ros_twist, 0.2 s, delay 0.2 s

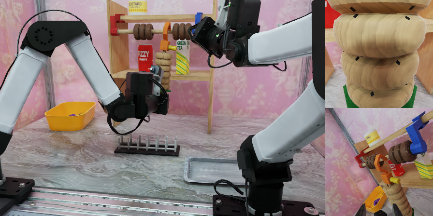R 280 -150 367, 79 59 17, 58 -65 -49, 30. L 394 -34 155, 99 -15 -5, -15 -99 -7, 20. Camera -508 -185 358, 96 15 -25, 16 -99 0

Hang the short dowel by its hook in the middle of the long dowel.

right_twist: {linear: {x: 0.000, y: 0.000, z: 0.000}, angular: {x: 0.00, y: 0.00, z: 0.00}}
right_gripper: {position: 0.030}
left_twist: {linear: {x: -0.001, y: 0.000, z: -0.003}, angular: {x: 0.02, y: 0.02, z: -0.03}}
left_gripper: {position: 0.008}
